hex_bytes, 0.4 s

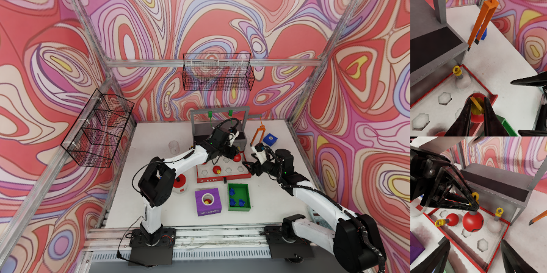R 216 720 451, -63 43 65, 74 7 67, 69. L 155 719 504, 68 62 38, 68 -35 -65, 18. Camera 891, 0 77 64, 100 1 0

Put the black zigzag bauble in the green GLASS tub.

8007F97FF7FA8078064967FE83A7E77E4809799D3F
